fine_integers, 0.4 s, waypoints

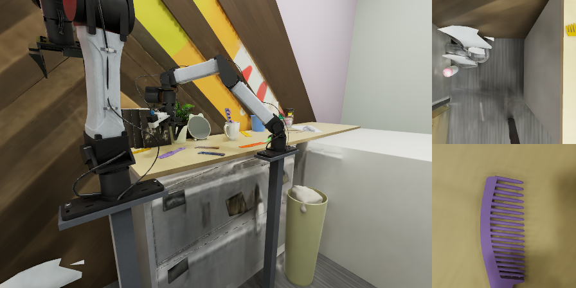R 317 42 78, -6 14 -99, 89 46 1, 77. L 275 356 306, 44 -1 -90, -1 -100 1, 91. Camera -448 375 230, 77 -60 -22, -62 -79 -1
31712,4180,7805,-15639,-25763,-1294,7651,27522,35639,30585,30545,-63,7012,9068

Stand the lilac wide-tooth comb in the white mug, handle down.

31107,4525,7587,-15338,-25692,-1104,7600,27403,35660,30807,30538,-39,7165,9184
